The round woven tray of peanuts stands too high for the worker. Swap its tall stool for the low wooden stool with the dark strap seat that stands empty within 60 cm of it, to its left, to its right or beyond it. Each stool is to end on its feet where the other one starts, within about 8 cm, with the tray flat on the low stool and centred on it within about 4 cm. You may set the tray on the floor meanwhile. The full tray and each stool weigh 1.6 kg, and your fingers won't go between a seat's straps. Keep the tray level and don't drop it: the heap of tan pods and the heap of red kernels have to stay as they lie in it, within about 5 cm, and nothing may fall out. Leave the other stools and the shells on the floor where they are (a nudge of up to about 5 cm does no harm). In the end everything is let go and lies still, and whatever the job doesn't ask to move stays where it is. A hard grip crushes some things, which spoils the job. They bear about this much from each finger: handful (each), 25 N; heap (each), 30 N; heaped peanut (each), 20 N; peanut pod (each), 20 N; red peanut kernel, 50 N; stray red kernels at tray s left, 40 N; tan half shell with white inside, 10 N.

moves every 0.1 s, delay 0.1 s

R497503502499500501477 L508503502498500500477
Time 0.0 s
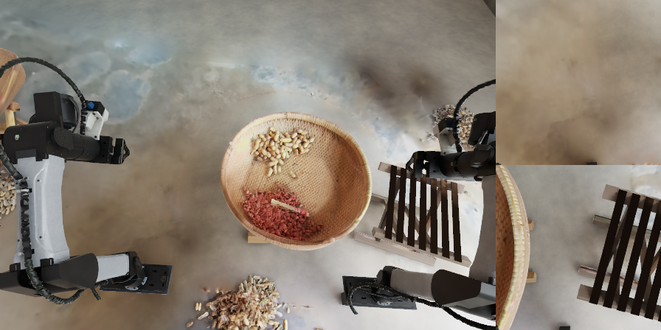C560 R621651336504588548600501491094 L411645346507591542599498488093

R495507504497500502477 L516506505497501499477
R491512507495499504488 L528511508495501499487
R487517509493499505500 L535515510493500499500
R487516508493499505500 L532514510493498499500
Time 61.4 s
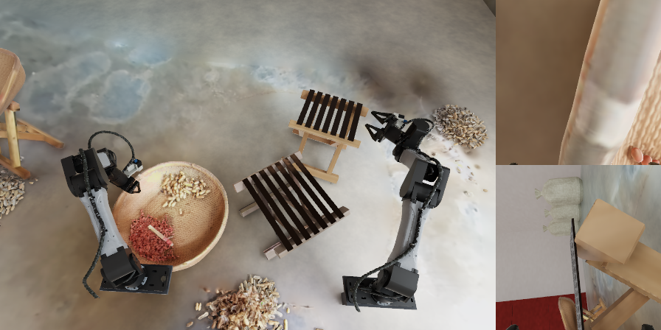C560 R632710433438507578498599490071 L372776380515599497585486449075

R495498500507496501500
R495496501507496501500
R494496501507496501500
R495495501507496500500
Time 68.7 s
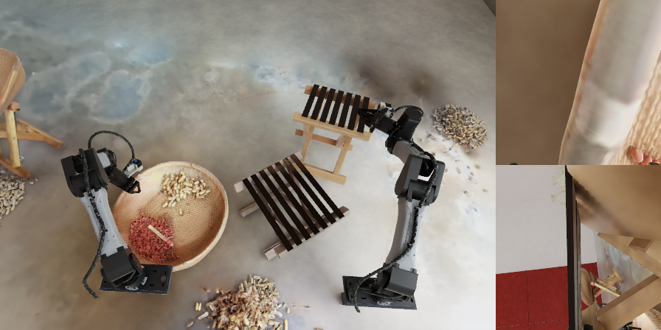C560 R615694432426503567494599490006 L372776380515599497585485449075

R504486503506503497496
R504493503505503498496
R504499503503503498496
R504505503502503499496
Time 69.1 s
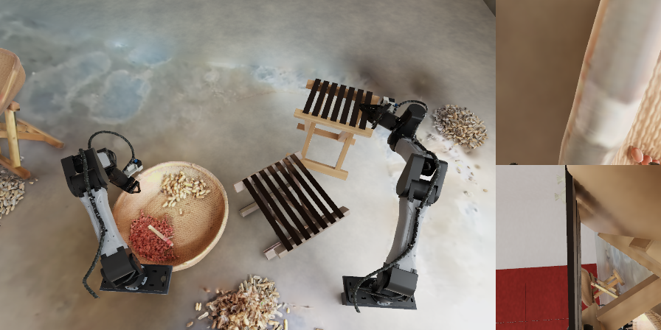C560 R615689432426501567496600494006 L372776380515599497585485449075

R504508503501503499496
R503509502
R502509501
R501508501
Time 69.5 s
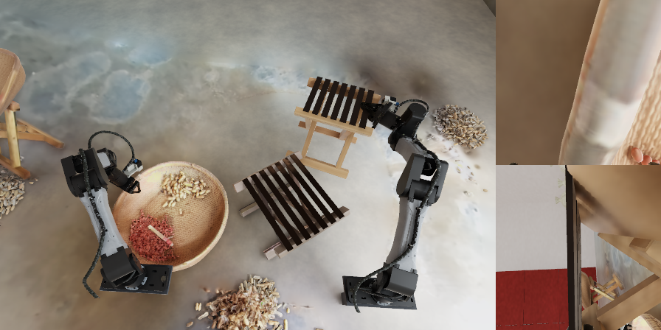C560 R616688433427501569496600495006 L372776380515599497585485449075

R500508500
R500508499
R500508499
R500508499
R506506497501501500496
R514505495501503500496
R525503489502506500496
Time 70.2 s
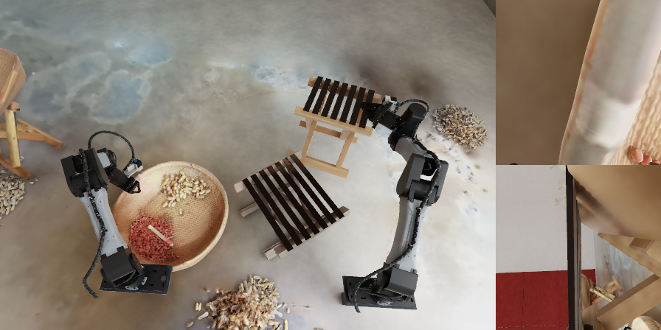C560 R616689433428501569496600495006 L372776380515599497585485449075

R537499484502509500496
R545491478504512500496
R549476474506513499496
R543461475510511497496
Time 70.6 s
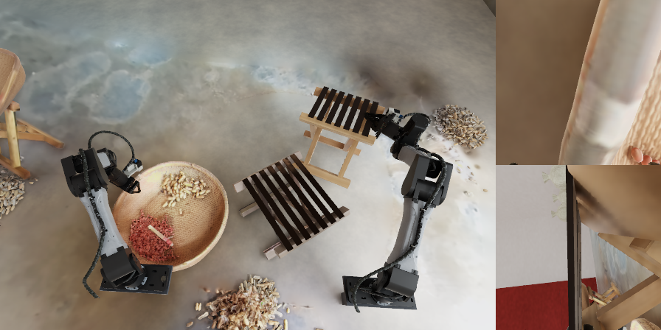C560 R627702427436506576492599486006 L372776380515599497585485449075

R536448473513509496496
R528439470515506494496
R523436468516505494496
R520441465515503494496
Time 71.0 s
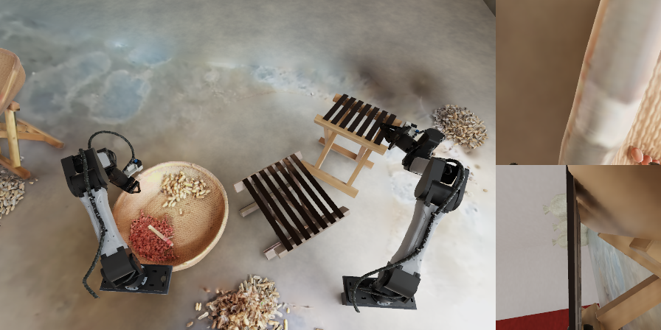C560 R642702419448507585491599486006 L372776380515599497585485449075

R518453463513503495496
R516470463510502496496
R517486459506503498496
R517497458503503500496
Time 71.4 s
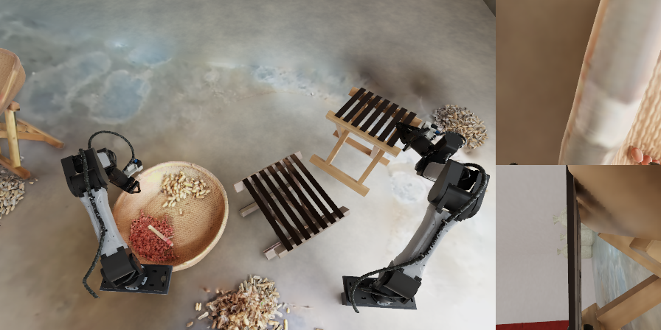C560 R649691409454502589495600495006 L372776380515599497585485449075

R515501458502503500496
R513499458502502500496
R511493458504502499496
R509488459505502498496
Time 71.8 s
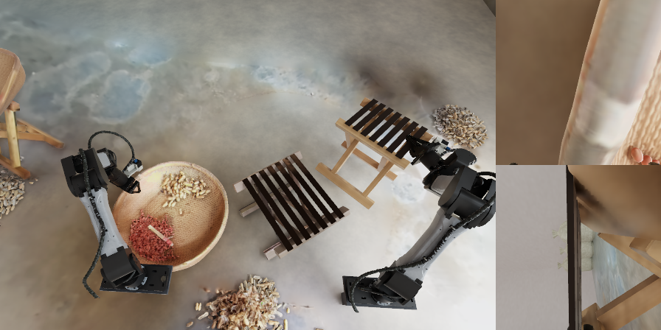C560 R658696396462505592490599490006 L372776380515599497585485449075

R509486458506501497496
R509488457506501497496
R507492457505501497496
R506499455503501499496
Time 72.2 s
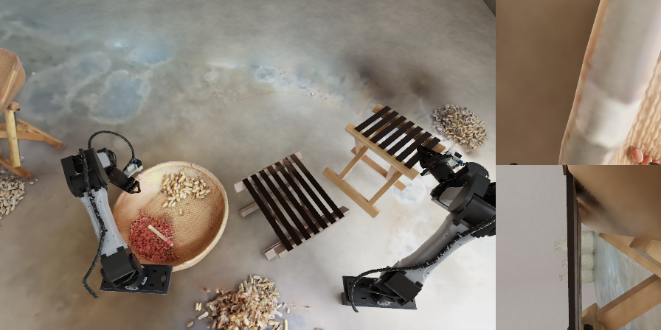C560 R664694384470504595491599493006 L372776380515599497585485449075

R505505455501501500496
R502508456500500501496
R501511456500501502496
R500512455500501502496
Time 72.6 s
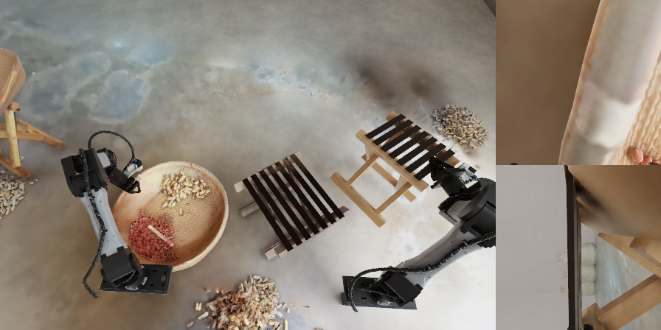C560 R670694373477504597490599494006 L372776380515599497585485449075

R499512456500500503496
R499513455499500504496
R499514455499501504496
R496515456498500505496
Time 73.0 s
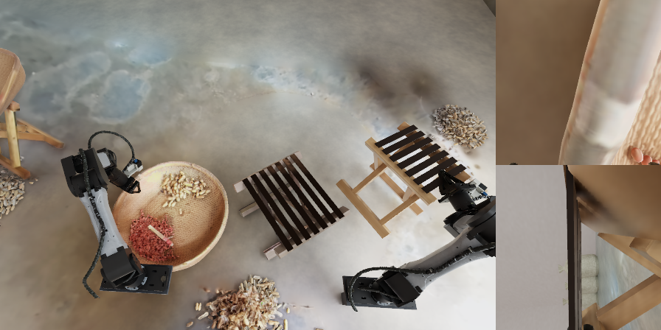C560 R676695358486504599489599495006 L372776380515599497585485449075

R495519455498500506496
R493522455498500508496
R491525456497499509496
R489529456497499511496
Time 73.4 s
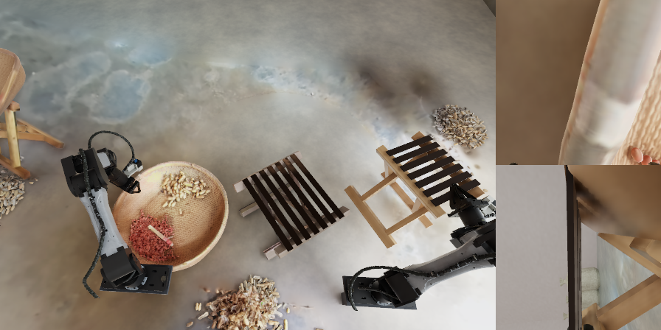C560 R681696344495503600489599496006 L372776380515599497585485449075

R487531456497498513496
R483532461498497514496
R478540465498495516496
R473548469498494517496
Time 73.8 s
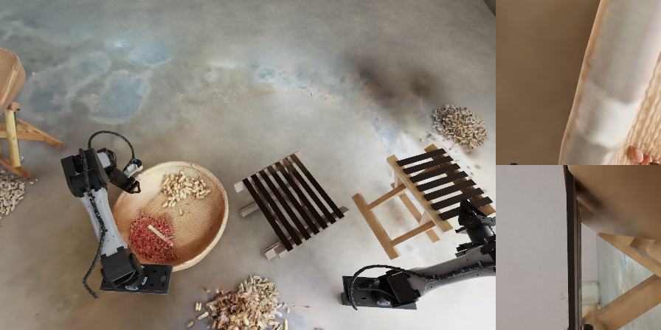C560 R686698331503503600489599497006 L372776380515599497585485449075

R468559478498491518496
R462570485498490520496
R461566492497490522496
R461564493497491525496
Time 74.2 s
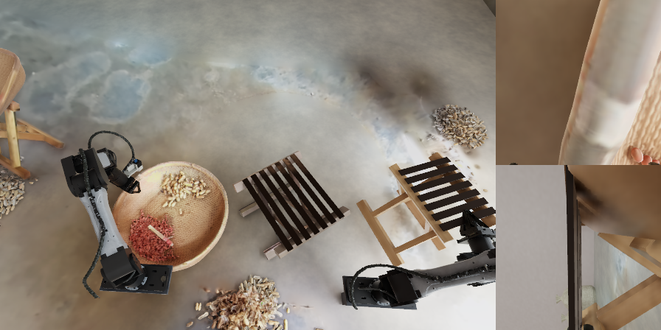C560 R687705326505503600492600497006 L372776380515599497585485449075

R460560493497491525496
R461562491497493527496
R463561492496494528496
R465567491494498533496
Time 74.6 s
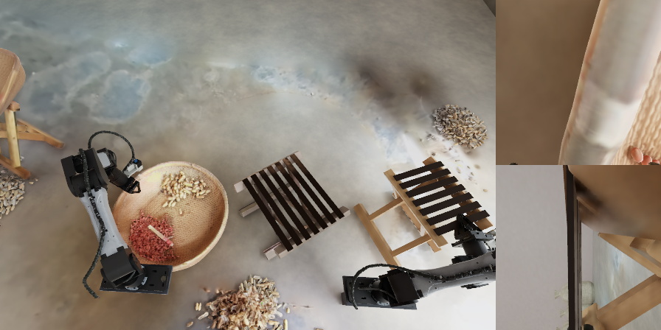C560 R685708325501502600495600498006 L372776380515599497585485449075

R466565493493499535496
R467565494493500535496
R467564495493500536496
R466563496493499536496
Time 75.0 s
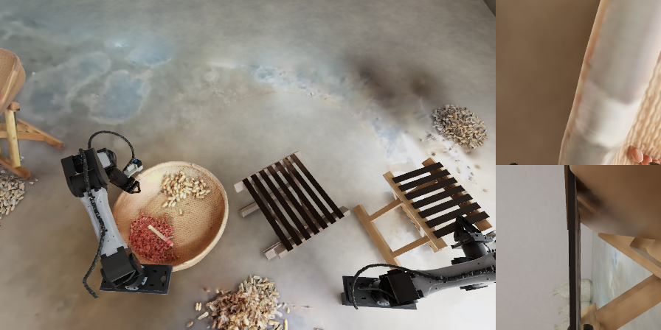C560 R685708324500502600496600498005 L372776380515599497585485449075

R467563496493500536496
R467563496493500536496
R466568495492501538496
R468566497492501538496
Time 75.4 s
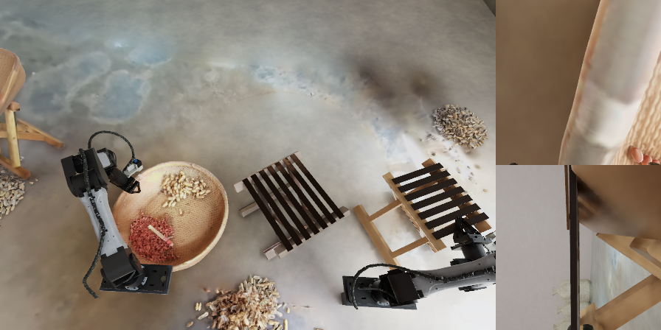C560 R684709323501502600497600499005 L372776380515599497585485449075

R469564499492500539497
R469563500492500540497
R468570498491502542497
R468570498491502542497
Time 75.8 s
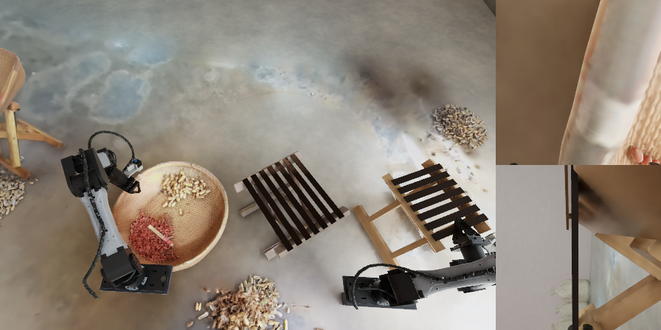C560 R684710322501501600498600499005 L372776380515599497585485449075

R468569499491502542497
R468569499492502542497
R468569499492502542497
R468569499491502542497
R468568500491501542497
R468568500491501542497
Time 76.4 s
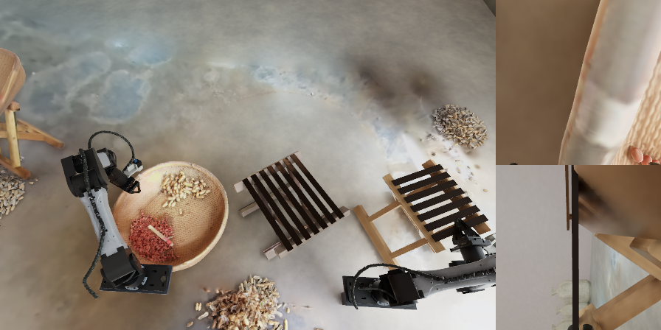C560 R684710322501501600498600499005 L372776380515599497585485449075

R468567501491501542497
R468567501491501542497
R468567501491501542497
R468567501491501542497
R468567501491501542497
R468567501491501542497
R500500500500500500497
hold
R499503500
R498504499
R497505499
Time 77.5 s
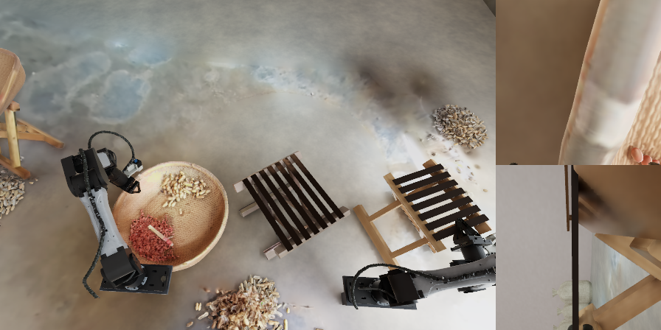C560 R685710322502501600496600499005 L372776380515599497585485449075

R497505499
R497505499500500500540
R497505499500500500540
R497506499500500500540
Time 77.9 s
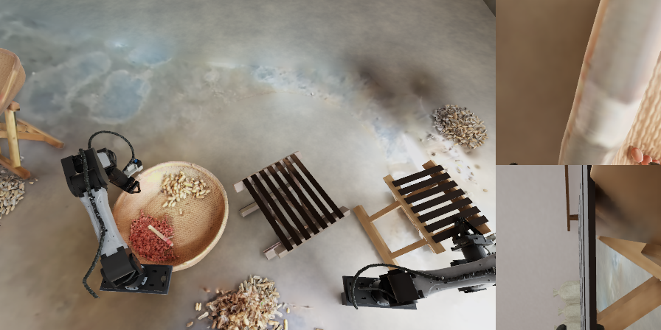C560 R686707322502501600499600499043 L372776380515599497585485449075

R494515499499500503540
R493517498499500505540
R494517498499500506521
R494517498499500506505
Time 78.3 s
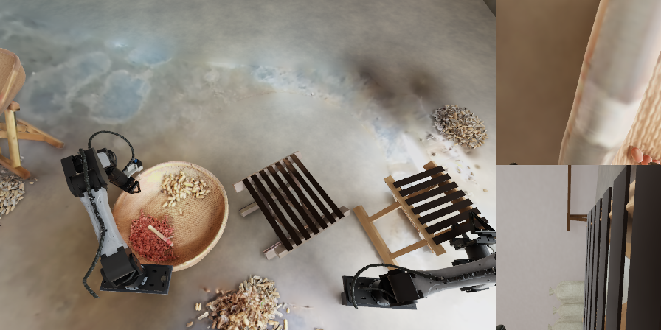C560 R685707322501500600501600500088 L372776380515599497585485449075

R495513499499500505500
R497506500
R499502500
R506501492499503501500
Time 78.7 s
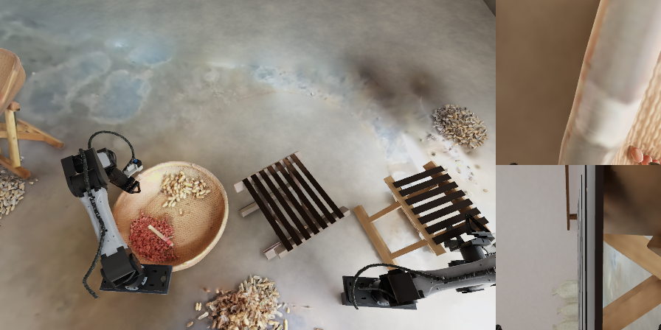C560 R684710322501501600497600499090 L372776380515599497585485449075

R512500483499506501500
R517495473499509500500
R521490465499512501500
R520486467498511502500
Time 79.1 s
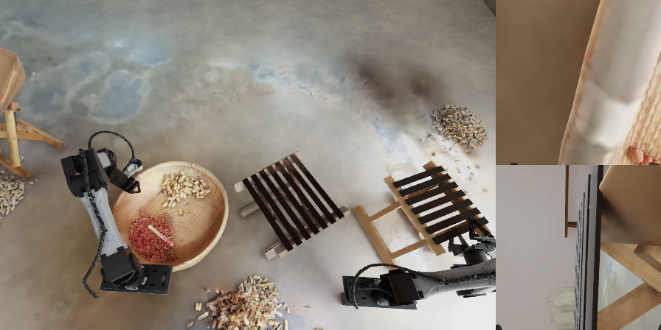C560 R688709315510501600504600499090 L372776380515599497585485449075

R511469471496510499500
R501457474493510498500
R479455491491505499500
R463463507489501502500
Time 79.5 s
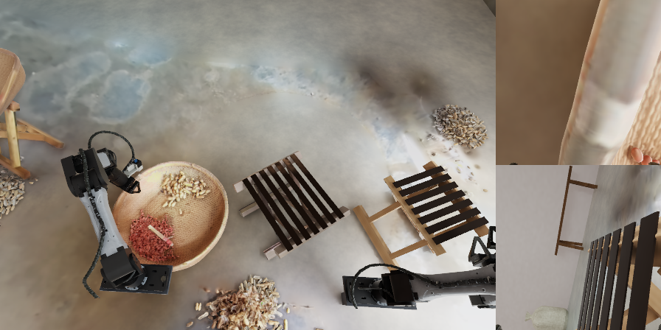C560 R691692306521502598525597493090 L372776380515599497585485449075

R451486519488497510480
R444499526488495515480
R439503530487493515489
R449507523489495516500
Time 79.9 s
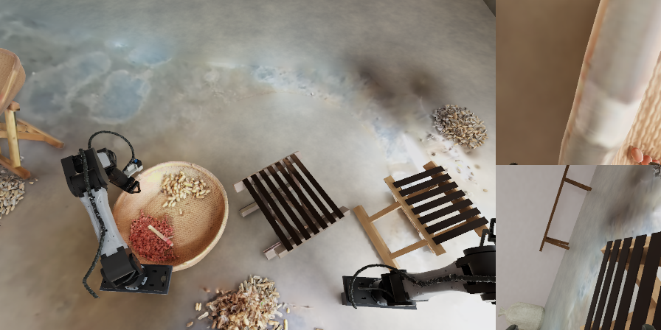C560 R680683312517508598534593486071 L372776380515599497585485449075

R453514519488495517500
R456522516488496520500
R450523519486494520500
R456518514489495518500
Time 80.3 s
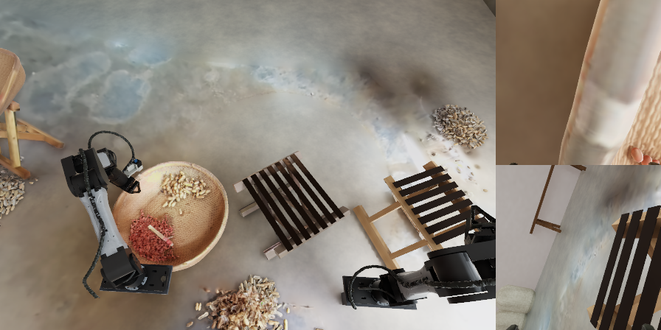C560 R668682320510516598535592481071 L372776380515599497585485449075

R457517512488495516500
R454521512486494517500
R447522515484492517500
R455520509486495516500
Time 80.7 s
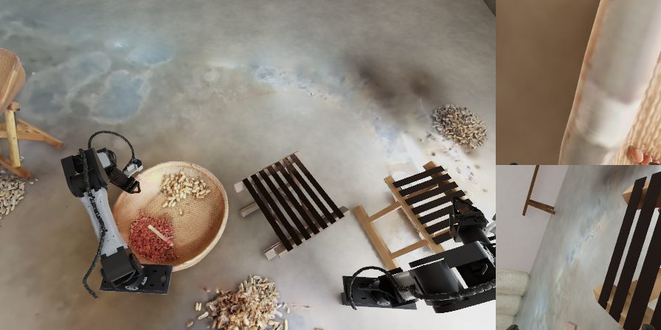C560 R658683327501524597537590477071 L372776380515599497585485449075

R455522506485495516500
R453524506483495516500
R446525509481493515500
R455523503483495515500
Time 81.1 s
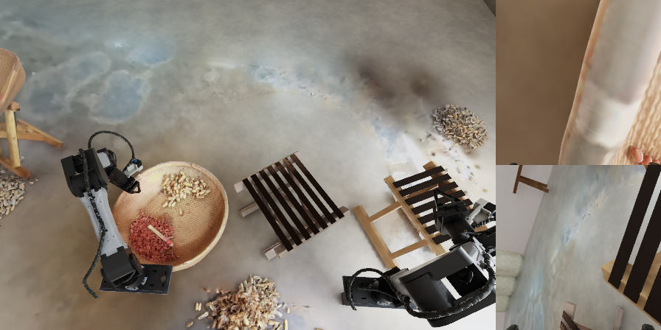C560 R646685333492532595539588474071 L372776380515599497585485449075

R456524500481496515500
R455527499479496515500
R446527501477494514500
R456523496480497512500
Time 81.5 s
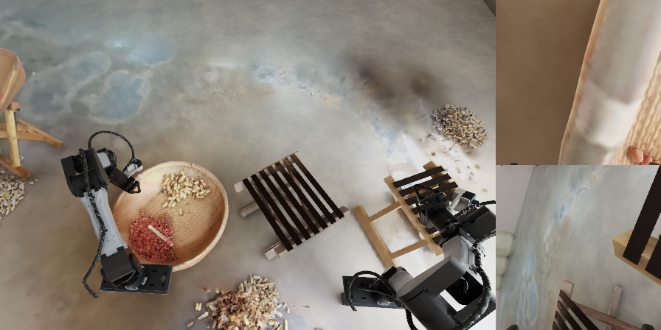C560 R634688338482541590541586469071 L372776380515599497585485449075

R459522494479498511500
R457523493478498510500
R449525494476496509500
R461521491479499508500
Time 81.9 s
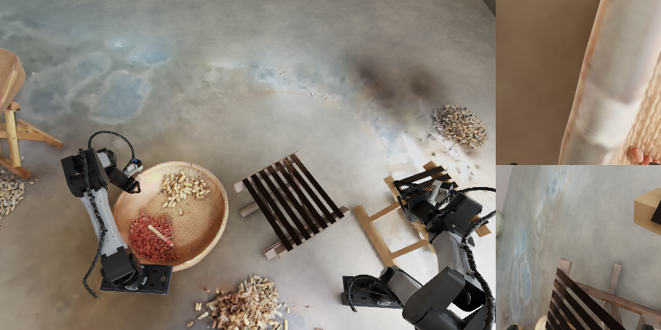C560 R621691341474549583544583465071 L372776380515599497585485449075

R464519490479500506500
R463517490479500505500
R455517492478498504500
R467514490480500503500
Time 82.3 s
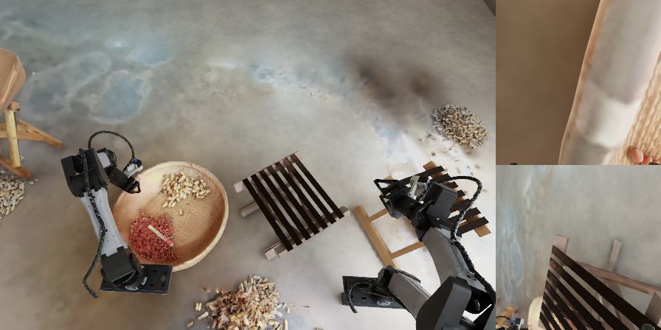C560 R607694344468556576547579461071 L372776380515599497585485449075

R470514489480502502500
R468516488480503501500
R459517488479500500500
R471515487481502500500
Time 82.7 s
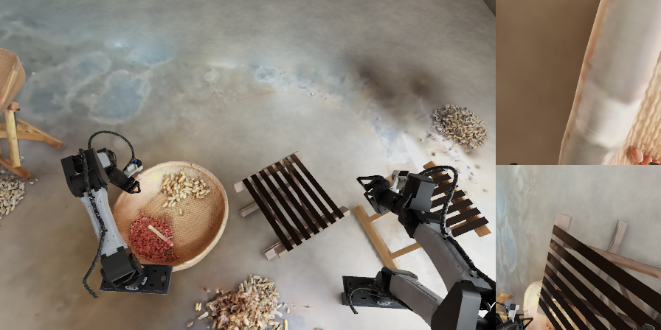C560 R594695345464562570551576459071 L372776380515599497585485449075

R475514487482504499500
R472514486482504498500
R463514486482502497500
R475513487484503497500
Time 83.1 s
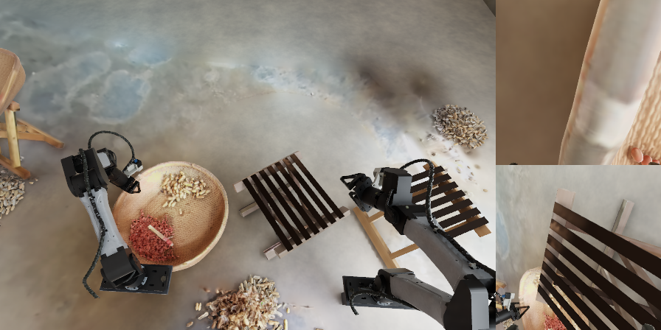C560 R581697346461566564554573457071 L372776380515599497585485449075

R478513486485504496500
R476513485485504496500
R466512485485502495500
R476510486487503495500
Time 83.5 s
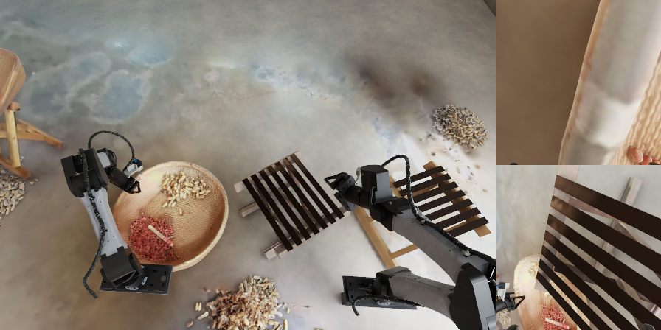C560 R569699345459570558556569455071 L372776380515599497585485449075

R480511486487505494500
R479513484487505493500
R471515483487503493500
R481514483488503493500
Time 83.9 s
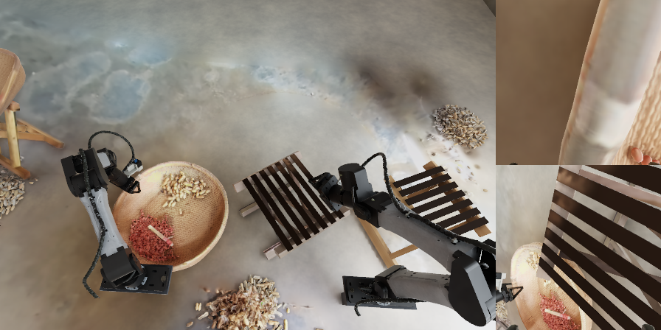C560 R556700344459573554559567454071 L372776380515599497585485449075

R483515483488504492500
R482516483488504491500
R474518482488503490500
R484517482488503490500
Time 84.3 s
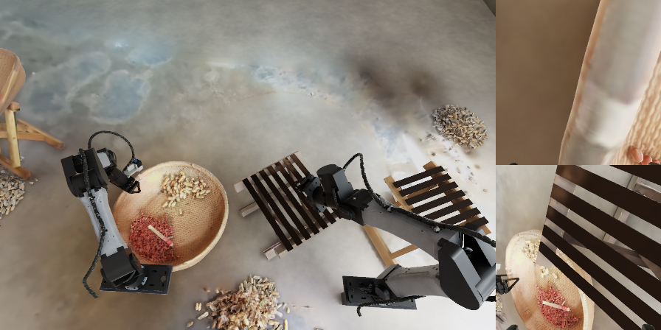C560 R544703343458576550561564454071 L372776380515599497585485449075

R487519482488504490500
R486520481488503489500
R479523478488502487500
R488522479488502487500
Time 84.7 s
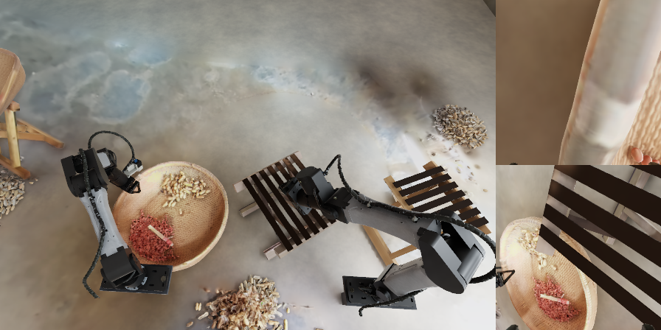C560 R532706341458578546563562453071 L372776380515599497585485449075

R491523479489503487500
R492525480489503486500
R485528478488502484500
R493525479489502485500
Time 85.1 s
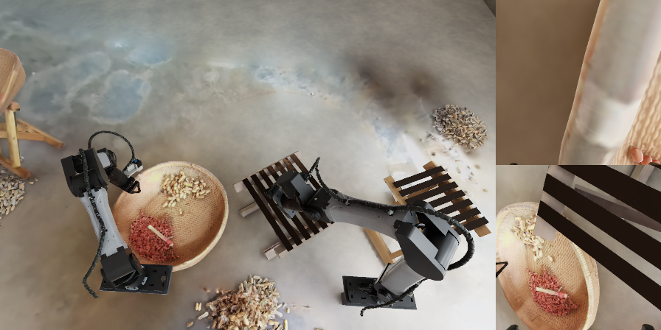C560 R520711338458581542566558453071 L372776380515599497585485449075

R495526479489502484500
R497528479490503484500
R489532479489502483500
R498529479490502483500
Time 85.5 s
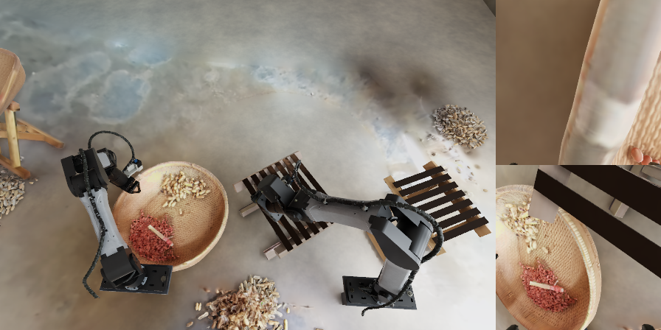C560 R509717336460583538569555453071 L372776380515599497585485449075

R500530480490502483500
R500530481491502483500
R493533481491501482500
R500530480491501482500
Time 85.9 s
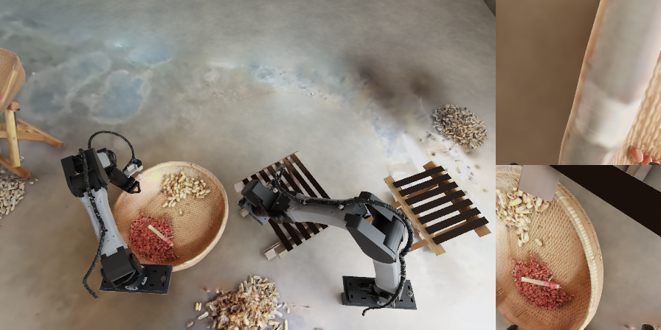C560 R499723334461586534572551453071 L372776380515599497585485449075

R502532479491501482500
R503533481491501482500
R497536482491501482500
R505533481492501482500
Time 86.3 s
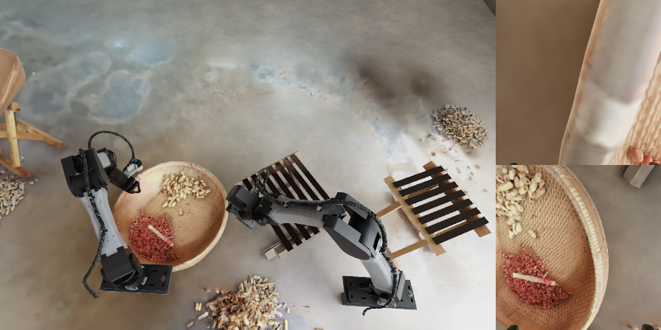C560 R489731333462587531575548454071 L372776380515599497585485449075

R507534480492501482500
R506535481492501482500
R498538483492500482500
R507534482492501482500
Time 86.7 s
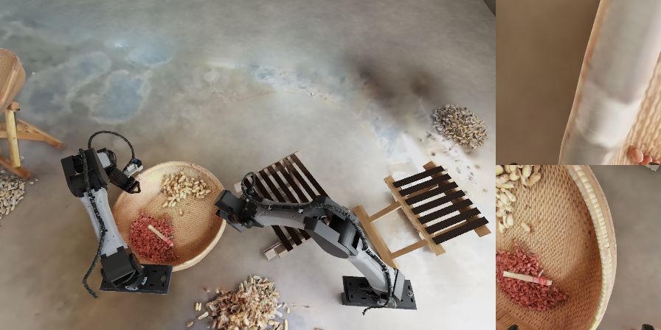C560 R480739332463589528577546455071 L372776380515599497585485449075

R511536480491500482500
R510537480491500482500
R506536483492500483500
R508538481492499483500
